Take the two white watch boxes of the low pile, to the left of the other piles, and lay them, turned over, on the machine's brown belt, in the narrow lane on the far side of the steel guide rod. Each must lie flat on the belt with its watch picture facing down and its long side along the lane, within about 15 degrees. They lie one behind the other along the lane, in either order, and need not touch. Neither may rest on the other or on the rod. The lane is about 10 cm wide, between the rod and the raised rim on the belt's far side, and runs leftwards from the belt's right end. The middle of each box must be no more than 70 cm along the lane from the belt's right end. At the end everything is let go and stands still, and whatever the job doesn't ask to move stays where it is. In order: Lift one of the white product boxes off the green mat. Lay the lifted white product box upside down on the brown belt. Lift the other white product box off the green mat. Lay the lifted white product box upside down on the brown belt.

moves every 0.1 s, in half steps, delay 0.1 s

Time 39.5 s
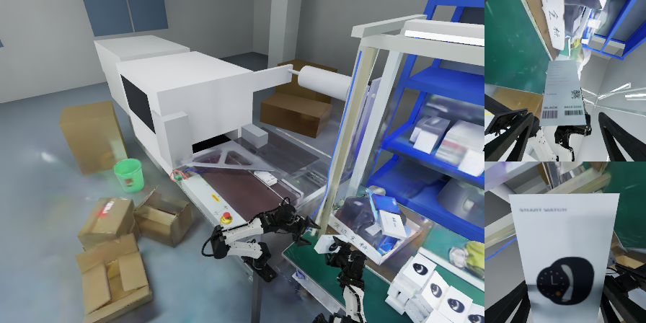C536 R601756437477518596464590475081 L586749441593532483535409523094

R500496500
hold
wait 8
L518498500498498496500
L537492499498496493500
L548494493495498493500
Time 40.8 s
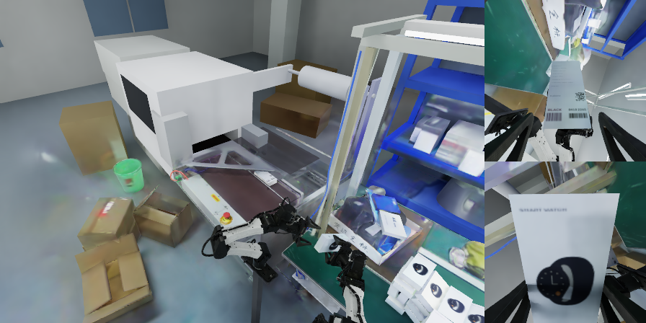C536 R601755437477517596464590476081 L587750440593531482535409523094

L552494491495496493500
L544494490494494495500
L537490486495494493500
L532486490495494493500
L529488490495494493500
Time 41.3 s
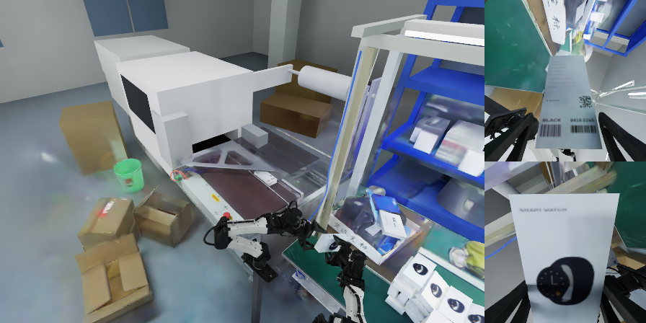C536 R601755437477517596464590476081 L593751435593531478536409523094

L522490495495494496491
L520492498495494496491
L514492501495494496469
L513492503497494497473
R494504498499496502515 L508498496497498500478
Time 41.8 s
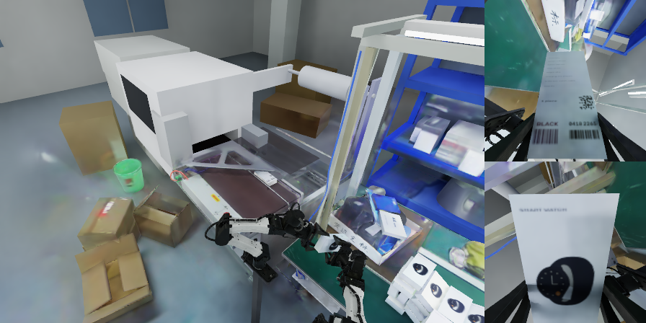C536 R601755437477517596464590475081 L595751434593531478535409523081

R491506495497494503515 L503504490496504502479
R492508481496492505512 L487504510498500506479
R495514465493488505500 L469496534499494504490
R500512456493490505500 L452498552503490515490
R507510454495492503500 L439494558507490524490
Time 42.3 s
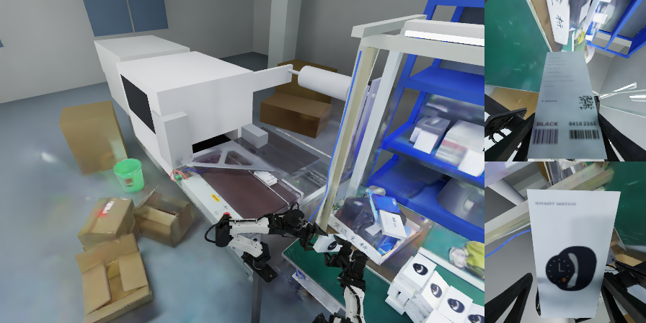C536 R602754434475517595465590474094 L592754439592536483539412526081

R501514462493492505500 L446488541505496522490
R499512460490492510500 L444472537508498522490
R500502459488492511500 L442470535511500525490
R498502465488494511500 L454470524509502520490
R497492466490492510500 L452476527511502525490
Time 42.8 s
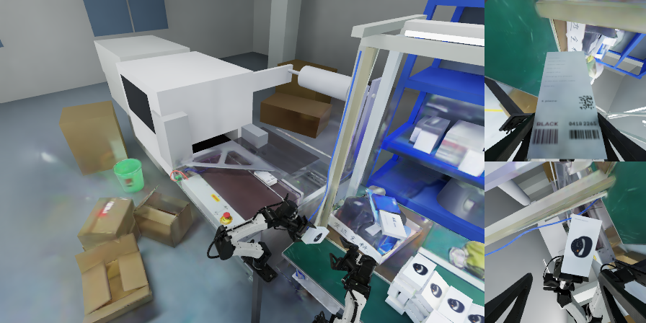C536 R606748428476514596467592478094 L580755451584554495553420528081

R498488467488492511500 L448490532509502533490
R500496472487494513500 L457486527507500526490
R498494475488496511500 L455486533508500528490
R498500475487496513500 L450490536510500532490
R498506477490496512500 L459486534511498525490
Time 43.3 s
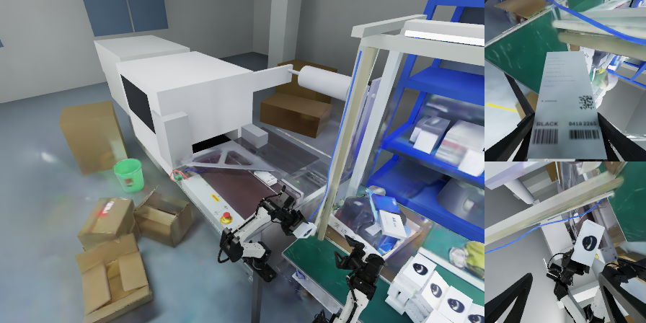C536 R608740425476514596468592478094 L571756459570571501568433529081

R500508484491498511500 L459490544513496529490
R500516487491498511500 L454496550513496534490
R500516490491500511500 L462490546511494527490
R499520492491498511500 L465494559516492531490
R495526493490498512500 L464500563515492536490
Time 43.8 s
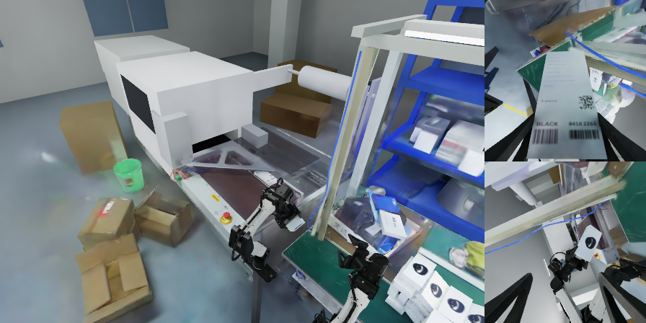C536 R609736423478513597469593480094 L564758468555583507578446531081

R495528493490496512500 L469494557514492530490
R495526493490498512500 L470492568519488531490
R495526493490498512500 L472496575520486532490
R494522495491498511500 L476494571517488530490
R495518496494498508500 L479498582520484529490
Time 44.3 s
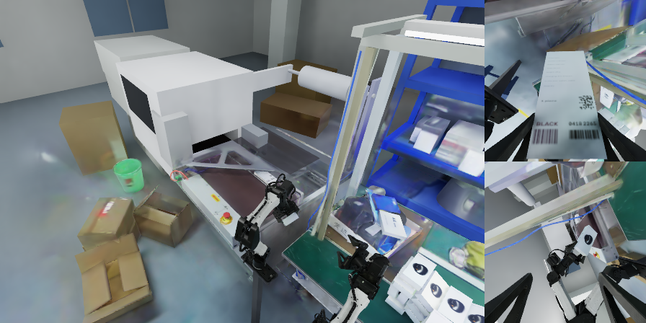C536 R609738423477516596466591477094 L560760480536592515586461533081

R498514499496498505500 L486496592524484530490
R498510499 L492492592526484529490
R500508500 L501492602530484527490
R500506500 L508492607531482525490
R502506501 L512492611532482524490
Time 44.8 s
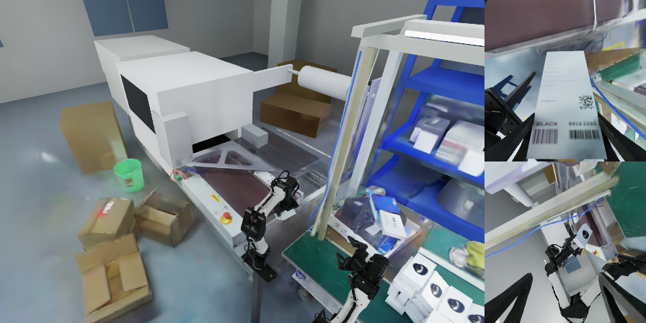C536 R608739422476516596465590476094 L558764494517596525590475536081

R502506501 L518492613534480525490
R500506500 L520490615535478524490
L524488616538478523490
L515484592533480517490
L515484592533480517490
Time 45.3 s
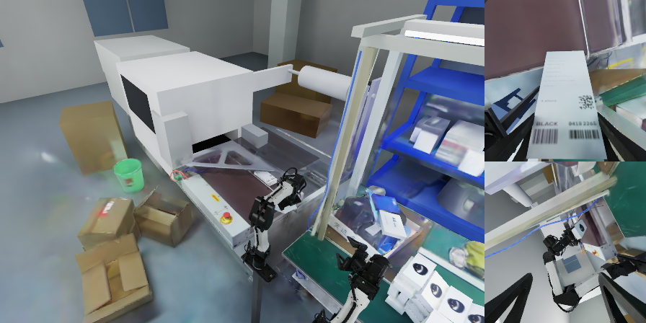C536 R608740422476517596464590475094 L563769511500593536591485538081

L514484597533478520490
L521486610536476522490
L517486589532480518490
L514486587532480518490
L512482593535480521490
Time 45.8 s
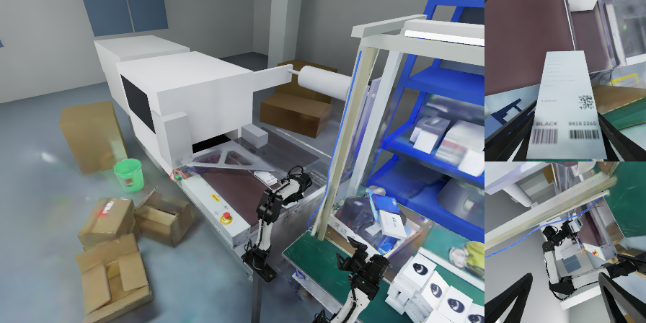C536 R608740422476517596464590475094 L566772524487588545590491543081

L518484608538478523490
L513486588532480521490
L511486584532480521490
L510482589533478522490
L514484602537478525490
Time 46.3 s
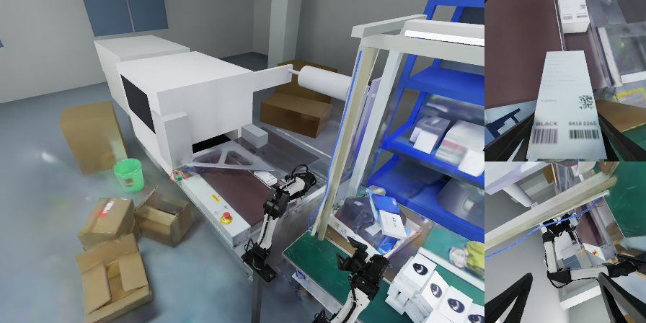C536 R608740422476517596464590475094 L571774539475581554588496548081

L509486583532480524490
L503494578531480525490
L500494578531478525490
L504494583534478525490
L497496567528480523490
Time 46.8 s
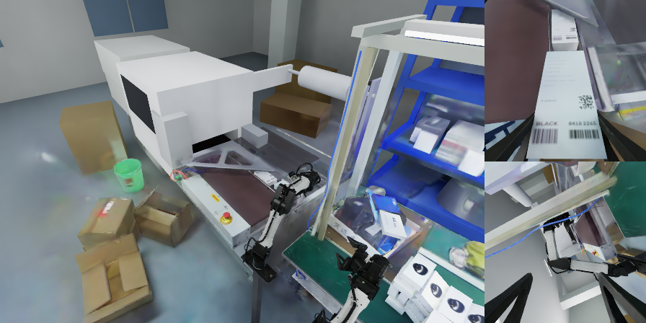C536 R608740422476517596464590475094 L576778554464571561585499553081

L488502549523482522490
L484500539522484518490
L482500534520486517490
L485500531520486514490
L486498533521486512490
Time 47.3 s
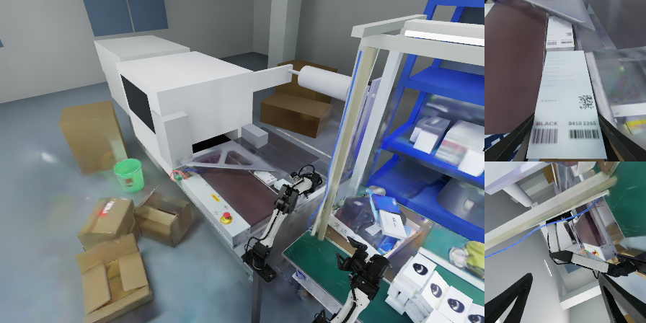C536 R608740422476517596464590475094 L577784559458566562584503555081

L485494531521488512490
L485492531521488512490
L483492530520488511490
L481498529517486514490
L481498526515488513490
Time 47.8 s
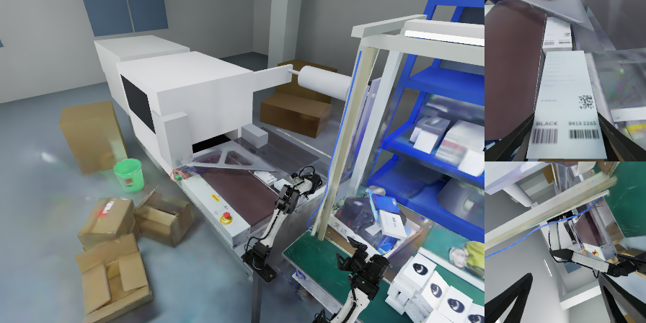C536 R608740422476517596464590475094 L578787561456564563583502556081

L479490522515488513490
L479482516517488511490
L479480516515488510490
L479482516514488511490
L479482516514488511490
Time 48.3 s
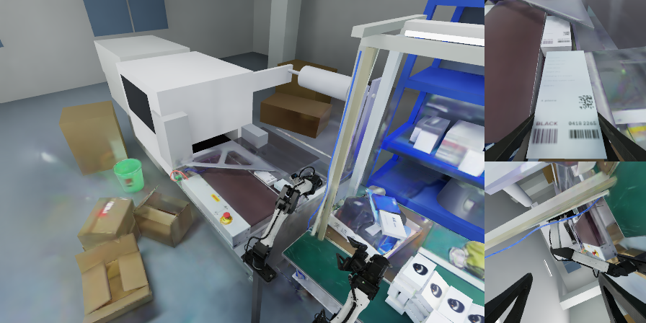C536 R608740422476517596464590475094 L578787562455563563583502556081

L481484513512490510490
L482488506510492510490
L486490501506494508490
L492494501503496505490
L496498499
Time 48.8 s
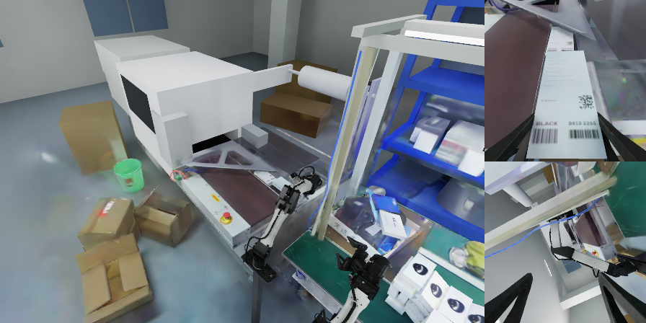C536 R608740422476517596464590475094 L575785564450557565580501560081

hold
hold
hold
hold
hold
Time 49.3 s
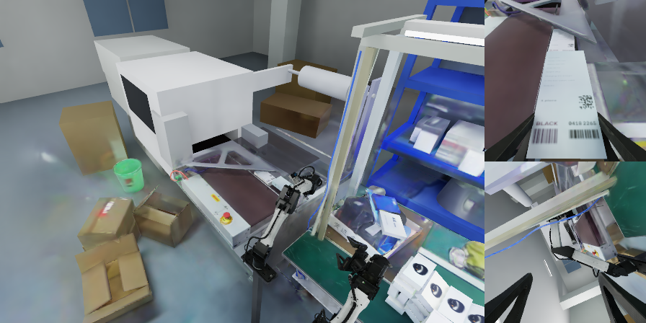C536 R608740422476517596464590475094 L575785564450557565580501560081

hold
L503508500504500498490
L503516500511498496490
L501526498508498496490
L503532497508500496490
L507520501508500496490
L507516501507500495490
